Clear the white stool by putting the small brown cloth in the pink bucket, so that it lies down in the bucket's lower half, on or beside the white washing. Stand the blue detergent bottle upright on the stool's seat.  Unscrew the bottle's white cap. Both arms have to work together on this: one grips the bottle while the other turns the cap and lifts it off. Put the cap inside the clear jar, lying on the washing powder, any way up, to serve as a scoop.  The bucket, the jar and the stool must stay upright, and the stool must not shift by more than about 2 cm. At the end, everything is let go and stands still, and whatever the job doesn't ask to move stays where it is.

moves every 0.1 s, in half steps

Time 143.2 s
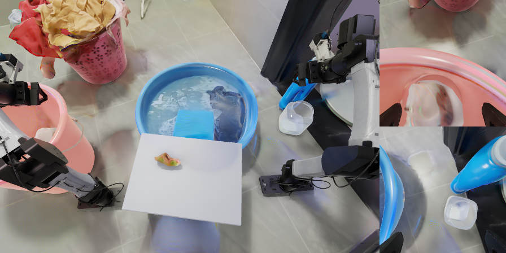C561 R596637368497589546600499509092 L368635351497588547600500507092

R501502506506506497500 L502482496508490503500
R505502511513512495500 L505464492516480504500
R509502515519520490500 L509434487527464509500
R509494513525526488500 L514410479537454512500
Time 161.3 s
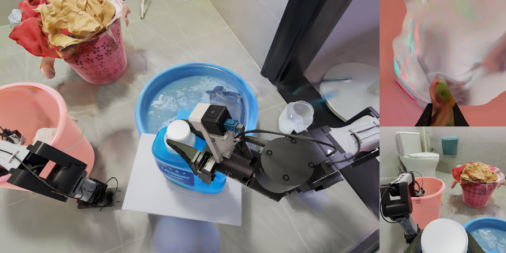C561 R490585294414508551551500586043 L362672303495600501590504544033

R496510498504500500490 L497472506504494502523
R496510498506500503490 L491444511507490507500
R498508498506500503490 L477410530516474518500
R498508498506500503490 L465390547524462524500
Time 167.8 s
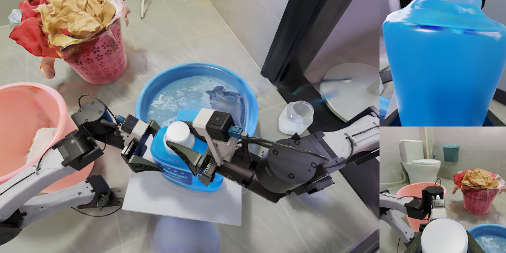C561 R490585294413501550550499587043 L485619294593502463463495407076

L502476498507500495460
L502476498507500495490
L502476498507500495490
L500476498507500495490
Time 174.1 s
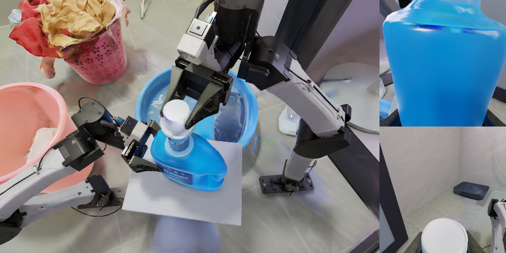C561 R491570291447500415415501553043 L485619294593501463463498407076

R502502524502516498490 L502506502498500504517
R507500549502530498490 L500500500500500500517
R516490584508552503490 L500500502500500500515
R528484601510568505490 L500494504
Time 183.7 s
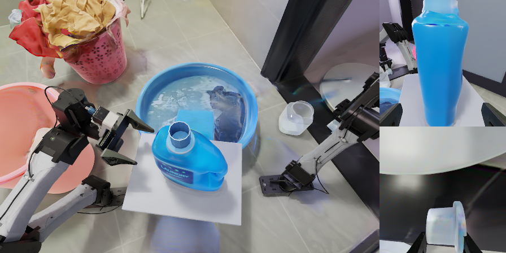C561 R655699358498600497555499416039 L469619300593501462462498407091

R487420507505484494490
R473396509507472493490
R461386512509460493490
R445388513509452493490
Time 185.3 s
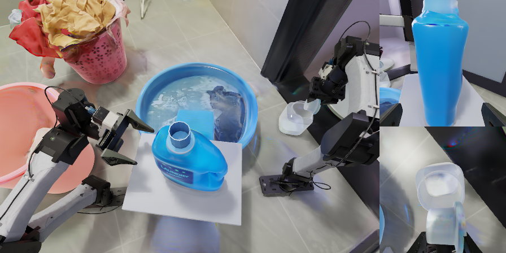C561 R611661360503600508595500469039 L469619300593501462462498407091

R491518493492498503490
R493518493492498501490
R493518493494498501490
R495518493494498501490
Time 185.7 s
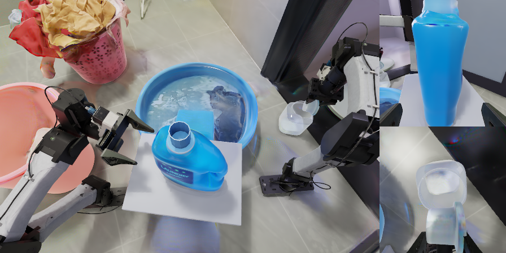C561 R610662359502600506595500469039 L469619300593501462462498407091

R498512498
R500504502
hold
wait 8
R503508512496500502490
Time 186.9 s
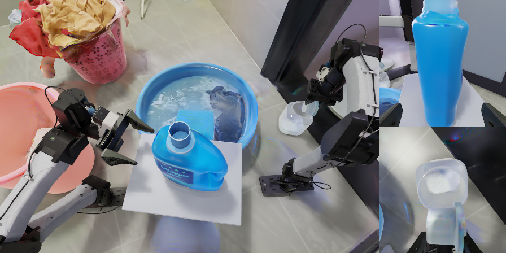C561 R610663359502600505595500470039 L469619300593501462462498407091

R506514525492500503490
R511526535492500503490
R512526541494500501490
R511532533
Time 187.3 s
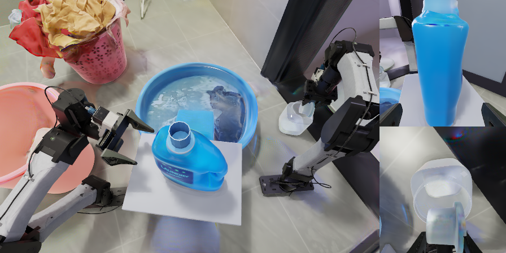C561 R611670363499600497595500470039 L469619300593501462462498407091

R508540525
R503548508
R499558494
R499550492
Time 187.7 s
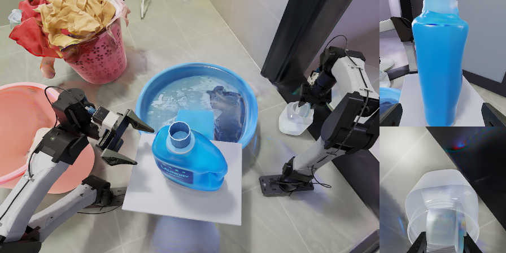C561 R612679366500600500595500470039 L469619300593501462462498407091

R499542494
R499534494
R498532496
R499524494
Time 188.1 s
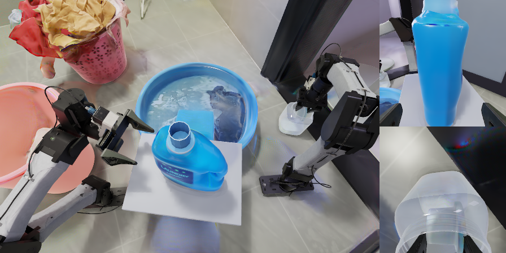C561 R612684366500600500595500470039 L469619300593501462462498407091

R498518496
R498510496
R500506498
R500504498
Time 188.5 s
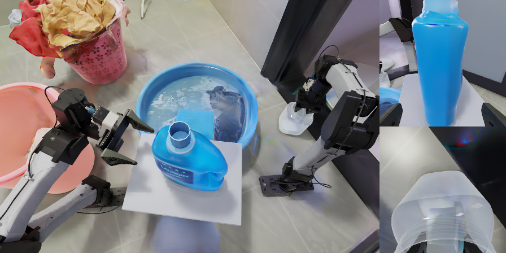C561 R611686365500600499595500470039 L469619300593501462462498407091

R500504498
R500504498
R502504498
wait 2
R502502498498500502514
R502500500498500502505
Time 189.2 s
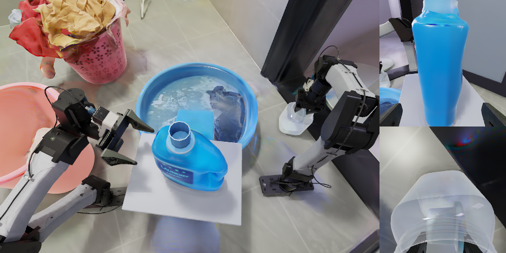C561 R611686365500600499596500470042 L469619300593501462462498407091

hold
R500500500
R502486500
R502472500
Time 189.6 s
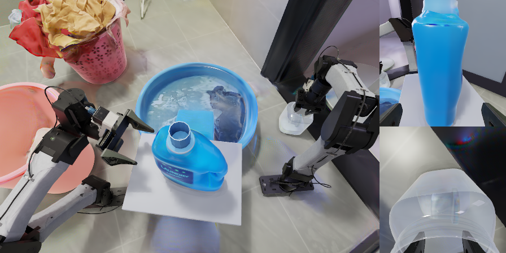C561 R611686364499600497596500470043 L469619300593501462462498407091

R503444506
R505416515508500497500
R506398519512500497500
R506396517510500497500
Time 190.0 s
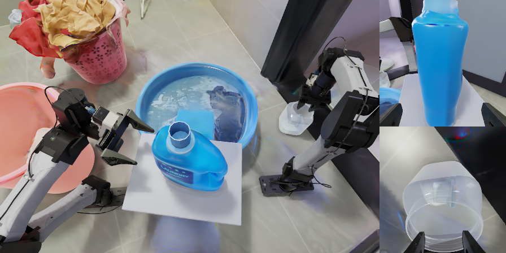C561 R611678364499600494596500470043 L469619300593501462462498407091

R506410517510500497500
R504430517510500497500
R503458510508500497500
R503472508506500499500
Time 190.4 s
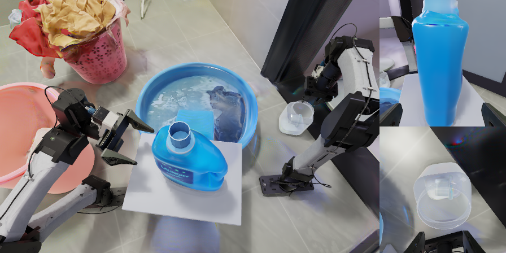C561 R611668365499600497596500470043 L469619300593501462462498407091

R503478506
R503478506506500499500
R503478506506500499500
R501478506506500499500
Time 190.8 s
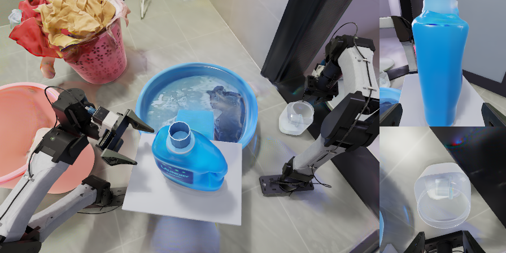C561 R611667365499600497596500470043 L469619300593501462462498407091

R501484506
R500490502
R500494500
R500494500
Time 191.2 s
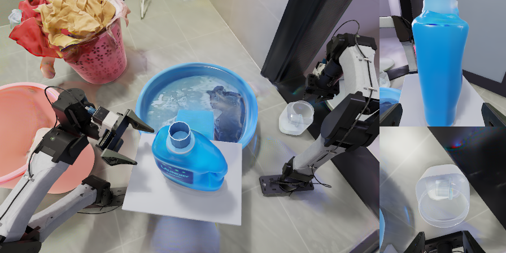C561 R611666366500600498596500470043 L469619300593501462462498407091

R500496500
hold
hold
hold
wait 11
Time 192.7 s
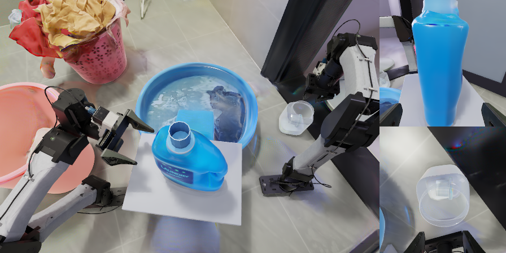C561 R611665366500600499596500471043 L469619300593501462462498407091

hold
hold
hold
hold
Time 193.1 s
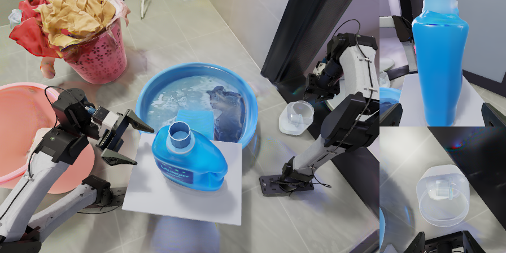C561 R611665366500600499596500471043 L469619300593501462462498407091

done
